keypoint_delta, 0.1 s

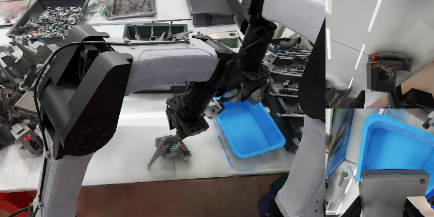R 200 438 413, -6 100 -7, 51 -3 -86, 57. L 30 483 307, -27 96 1, 43 13 -89, 35. Camera 567, -1 78 63, 100 1 0

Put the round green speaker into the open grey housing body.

R500500500521499466479501535 L474476517509500503504502491
